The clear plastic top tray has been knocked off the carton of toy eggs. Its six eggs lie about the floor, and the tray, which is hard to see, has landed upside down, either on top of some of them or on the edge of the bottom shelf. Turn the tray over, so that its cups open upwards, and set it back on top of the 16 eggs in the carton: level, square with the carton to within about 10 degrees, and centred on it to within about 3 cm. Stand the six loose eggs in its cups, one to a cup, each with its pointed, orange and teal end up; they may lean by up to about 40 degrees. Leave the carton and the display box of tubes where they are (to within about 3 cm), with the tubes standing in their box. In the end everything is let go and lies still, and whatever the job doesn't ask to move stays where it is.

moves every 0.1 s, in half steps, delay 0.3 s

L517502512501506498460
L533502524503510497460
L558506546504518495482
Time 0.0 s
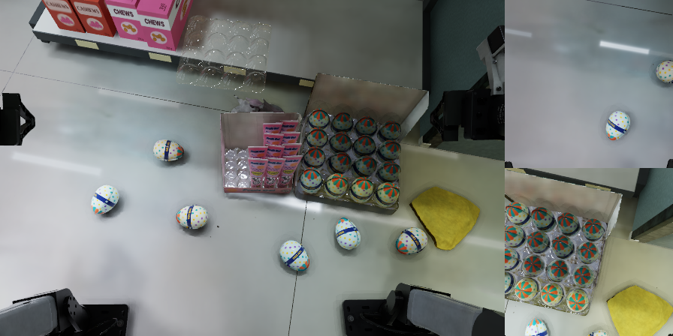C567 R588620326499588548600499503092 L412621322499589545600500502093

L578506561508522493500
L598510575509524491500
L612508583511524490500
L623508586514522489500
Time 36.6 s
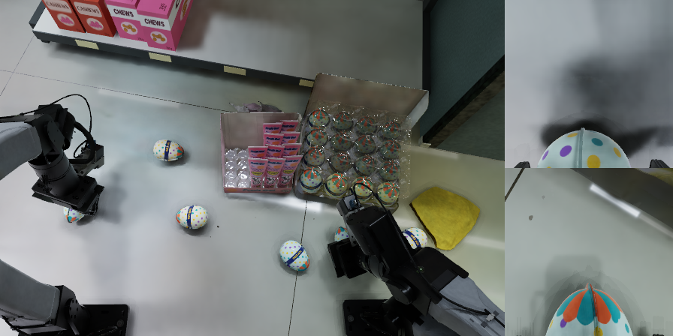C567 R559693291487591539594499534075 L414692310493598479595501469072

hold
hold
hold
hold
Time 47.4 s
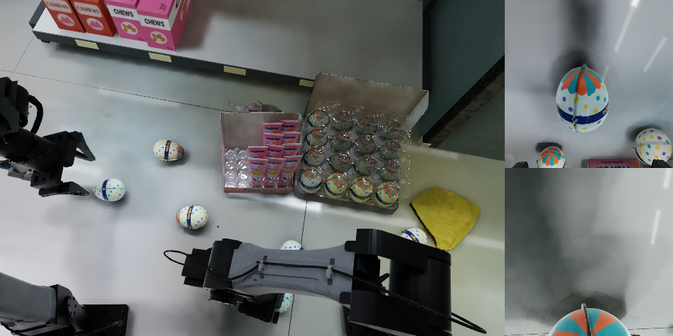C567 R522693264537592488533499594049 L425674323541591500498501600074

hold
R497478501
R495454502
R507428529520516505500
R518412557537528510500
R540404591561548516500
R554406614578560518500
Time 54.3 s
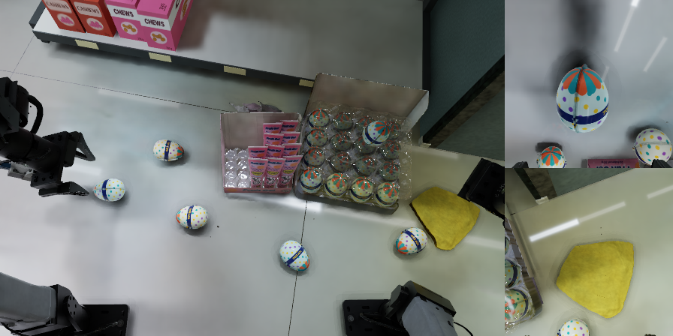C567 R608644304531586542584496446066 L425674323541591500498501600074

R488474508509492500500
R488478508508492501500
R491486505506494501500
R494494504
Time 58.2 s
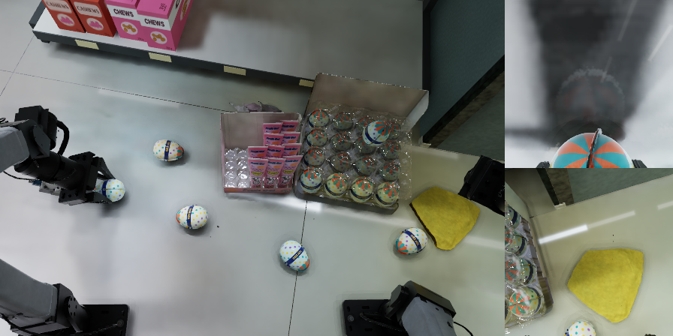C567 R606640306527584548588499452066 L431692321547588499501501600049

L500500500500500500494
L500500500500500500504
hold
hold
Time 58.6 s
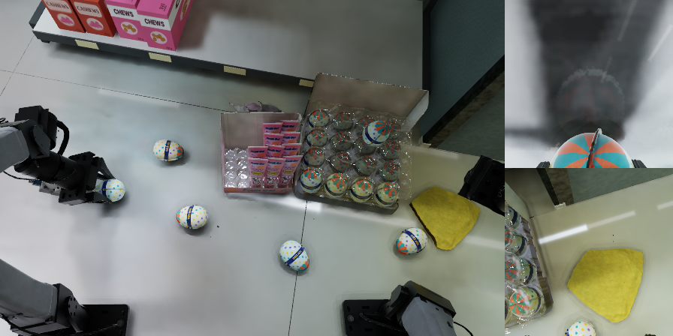C567 R606640306527584548588499452066 L431692321547588499501501600049

L496480500
L489458500
L514426508510516502500
L537396530528534506500
L572372545549558509500
L594364545559572511500
L607368540565580512500
L609374536567580513500
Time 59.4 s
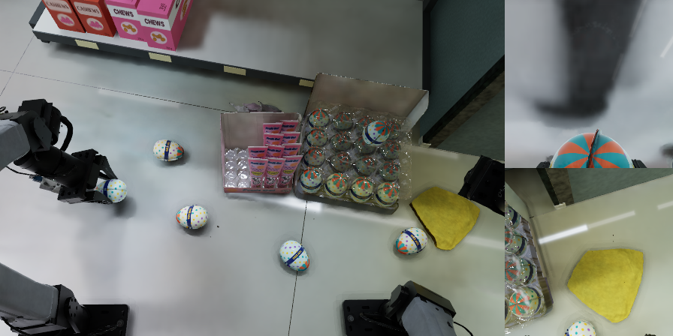C567 R606640306527584548588499452066 L436683319547588493510502599049

L612380533568580515500
L613382531571578517500
L618386531573574518500
L618388531577572519500
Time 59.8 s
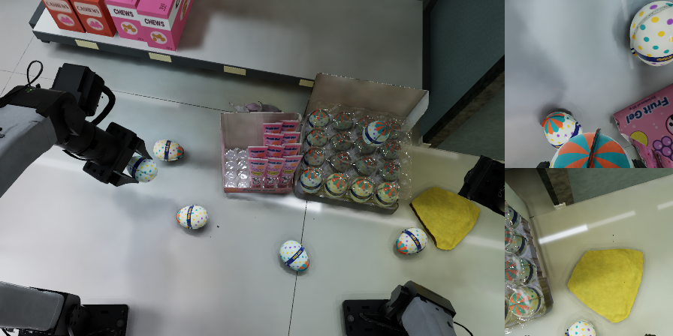C567 R606640306527584548588499452066 L457666324544590500551475582049

L623398538580568521500
L628412542581566524500
L632440542579560529500
L634452543580554532500
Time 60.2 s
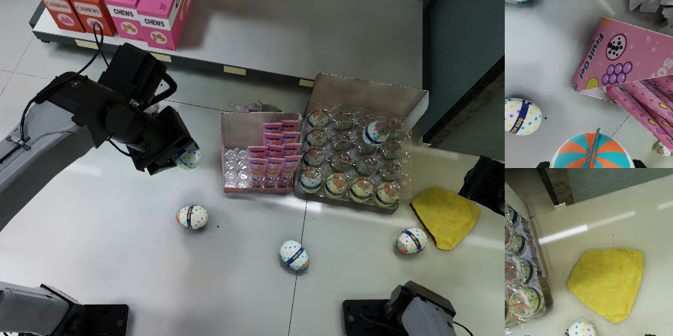C567 R606640306527584548588499452066 L477653324542590510578459548049

L636460544584548533500
L634462547585542534500
L634472547587534535500
L634478547587528535500
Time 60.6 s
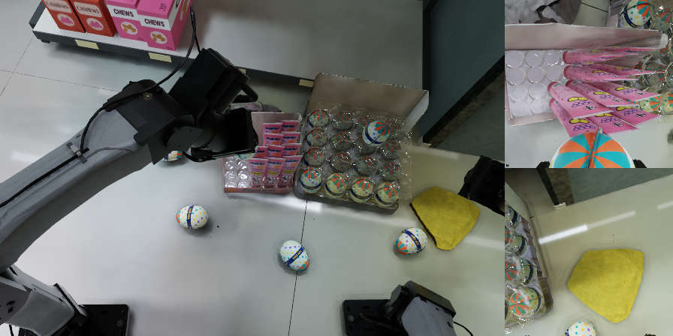C567 R606640306527584548588499452066 L507645327542586531591458494049

L631492546587516535500
L628498547586508532500
L609516545579492520500
L594532545571482508500
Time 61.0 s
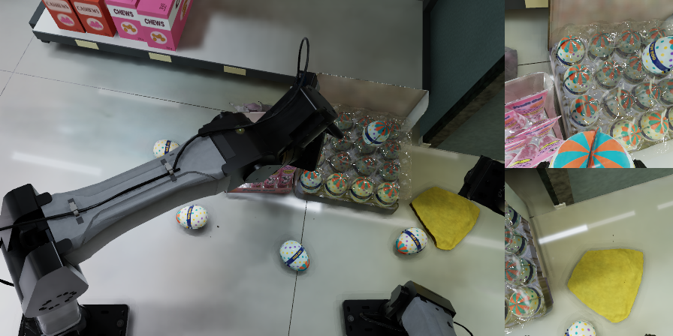C567 R606640306527584548588499452066 L531646330542576550589475462049

L550542540550474496500
L517546536533472491500
L491532529520476494500
L479534521513482501500
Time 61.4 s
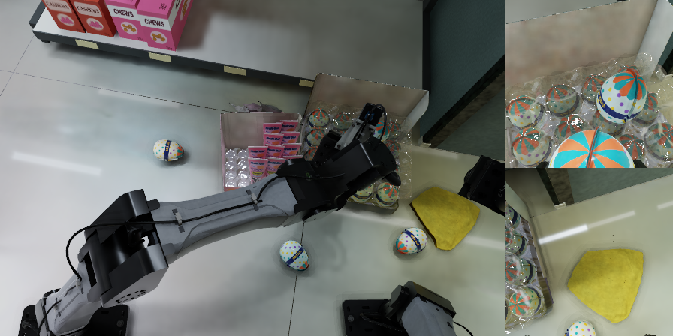C567 R606640306527584548588499452066 L556655333542554573587496452049

L480538515506488505500
L483538512505490504500
L486524511505492504500
L486512511505492504500
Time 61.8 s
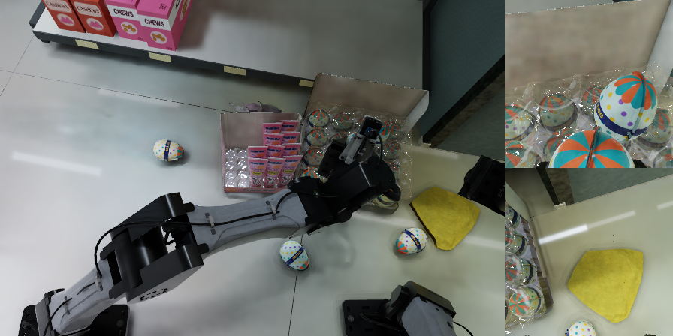C567 R606640306527584548588499452066 L561664336539542582591497458049

L487502509505492504500
L489502510505492504500
L489502510505492504500
L489502510505492502500
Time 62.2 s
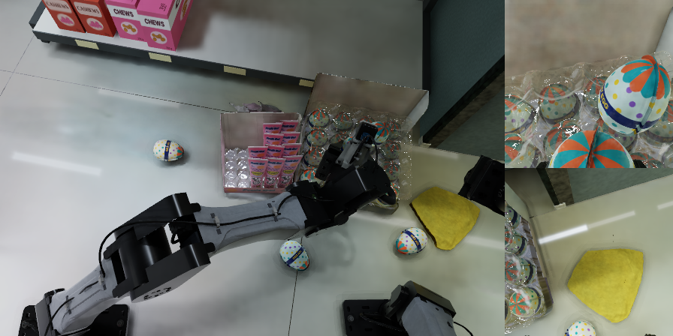C567 R606640306527584548588499452066 L560668336538542582591497459049

L491500509504494502500
L493498506
L496498505
L497498503
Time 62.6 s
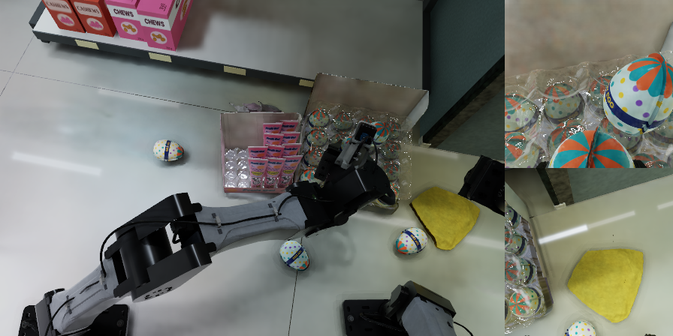C567 R606640306527584548588499452066 L559668337536541583592498461049

hold
hold
hold
R501500498500500500508 L499500502500500500518
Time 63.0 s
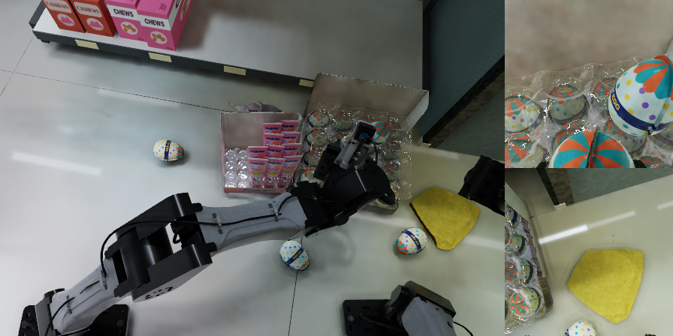C567 R606640306527584548588499452066 L559668337535541584593499462049

R501500498500500500508 L499500502500500500518
L500500500500500500511
hold
hold
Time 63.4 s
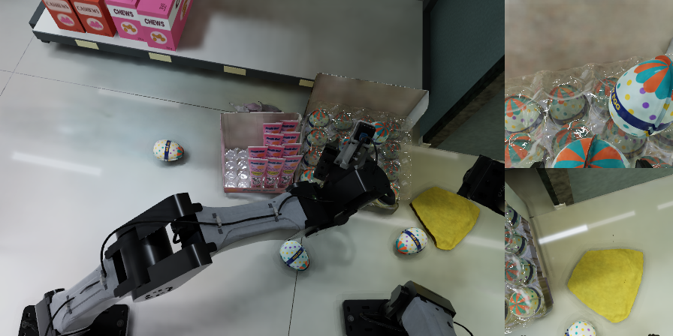C567 R606640306527584548588499452072 L559668337535541584593499462060

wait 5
L496484489
L490468478
R480510495496494498500 L483434464500502504500
R461516489493486497500 L481392450504504506500
R434530477489476495500 L455360445502508514500
R422542465485472493500 L425348447500510524500
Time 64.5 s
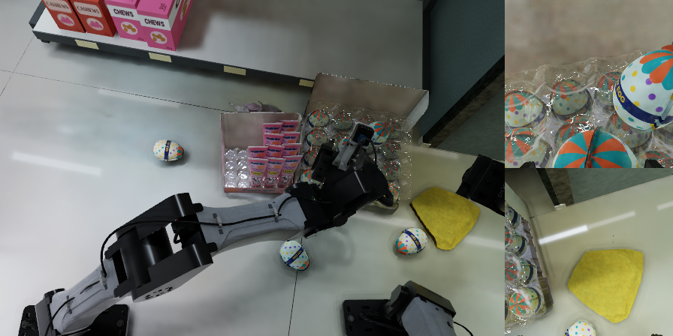C567 R606640306527583548588499452074 L557670337533542584593501463066

R411550458485464493500 L384364461487498509500
R409552454488460492500 L360388470476484489500
R410554455491456496500 L347422468463472470500
R415552455492456499500 L344446471452464456500
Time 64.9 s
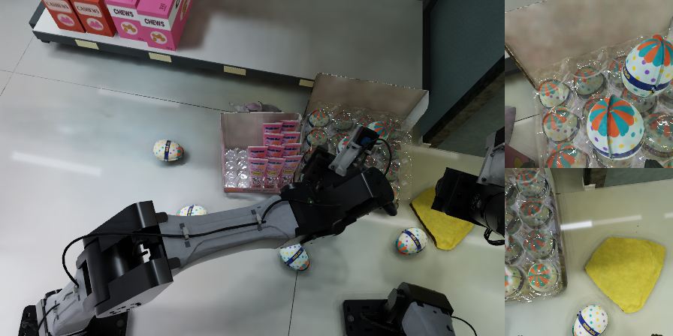C567 R595643303521584549594496467074 L550660329529550582590514459066

R419550457495454502500 L347462468441454445500
R419550457497454503500 L352470464436448438500
R421550456498454505500 L370482461433442430500
R422548458499454508500 L384492461432436428500
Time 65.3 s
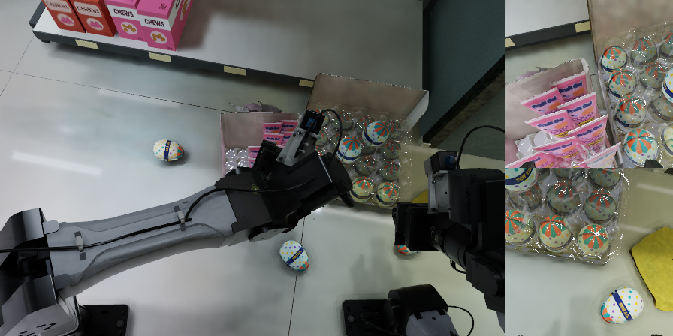C567 R578650296507585552600493498074 L525648324520562576594510467066

R421546460502454510500 L403504458431432429500
R419546461504452511500 L417512456429430433500
R418548459506454511500 L430520455429428437500
R420552459508456510500 L438524457429428439500
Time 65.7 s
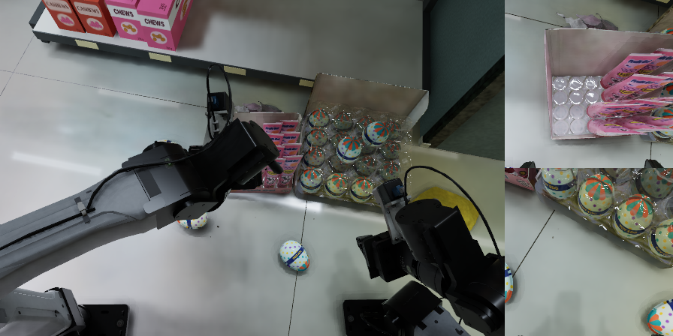C567 R561659288483585549593497537074 L497646320517581557597477505066

R423558465511462509500 L446534454426428445500
R431562473514468508500 L452540452424428450500
R457560494510484502500 L461554450419432457500
R480556511506498496500 L468562450417436460500
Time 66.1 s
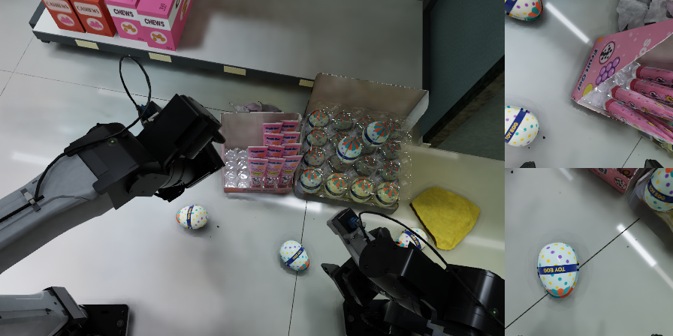C567 R544666281460580544575502566074 L482652317521591535578463551066

R497540512503504493500 L482572452419446466500
R506528507501502492500 L493580453423454472500
R508516506501502494500 L513564457444470477500
R506512505 L526546466469482482500
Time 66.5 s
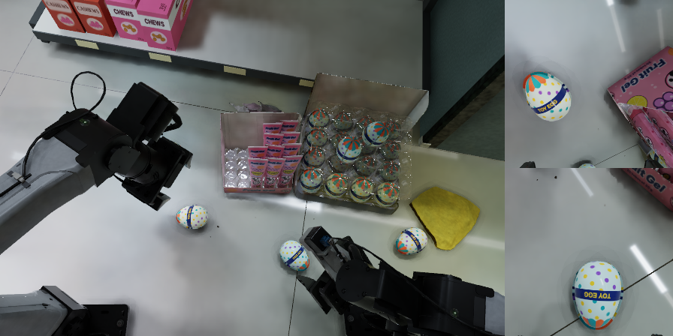C567 R535674279450576542567503574074 L472662314528596508547479586066

R505510504 L527518479485490484500
R504510502 L519502482489494491500
R504510502 L515494487491496491500
R504508502 L514494489493498492500
